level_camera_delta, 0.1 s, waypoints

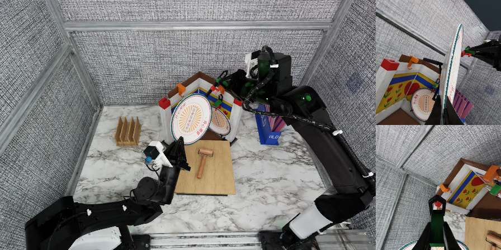R 114 413 528, -58 36 73, 65 74 15, 16. L -28 542 396, 27 -34 90, 77 -48 -42, 5. Camera 873, 0 76 65, 100 0 0

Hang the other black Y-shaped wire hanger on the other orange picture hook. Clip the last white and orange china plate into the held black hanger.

R502506502499504500484 L502506495499501507495
